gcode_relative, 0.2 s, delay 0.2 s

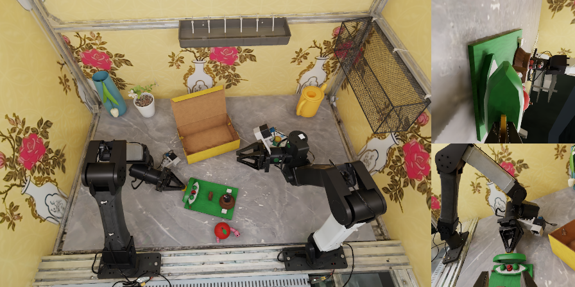R 296 -74 199, 2 100 -1, 93 -2 -36, 27. L 262 143 44, -27 -90 -34, -10 -33 94, 4. Camera -122 11 919, 55 0 -84, -3 -100 -2

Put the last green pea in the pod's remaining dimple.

T1 G91 G1 X0.1 Y-0.3 Z-0.4 A0.0 B0.3 C0.1 S26.8
T2 G91 G1 X0.0 Y0.0 Z0.0 A0.0 B0.0 C0.0 S0.0
